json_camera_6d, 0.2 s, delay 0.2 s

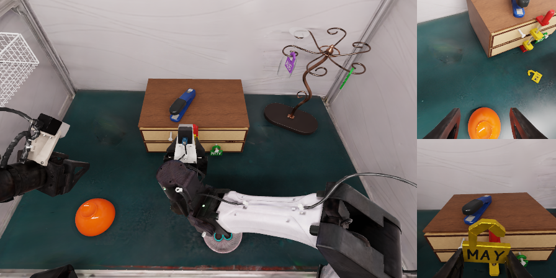R -57 6 593, -3 -72 69, 100 2 7, 44. L -312 55 513, 26 -13 96, 93 32 -21, 56. Camera 688, 3 -61 -79
{"right": {"position": [-0.057, 0.006, 0.593], "rotation": [0.062, -0.692, -0.719, 0.998, 0.020, 0.067], "gripper": 0.044}, "left": {"position": [-0.312, 0.055, 0.513], "rotation": [0.275, -0.939, -0.206, 0.925, 0.316, -0.208], "gripper": 0.056}}

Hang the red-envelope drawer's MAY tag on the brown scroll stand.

{"right": {"position": [0.064, -0.026, 0.555], "rotation": [0.118, -0.615, -0.780, 0.989, 0.000, 0.150], "gripper": 0.040}, "left": {"position": [-0.312, 0.055, 0.513], "rotation": [0.274, -0.939, -0.207, 0.925, 0.317, -0.210], "gripper": 0.056}}
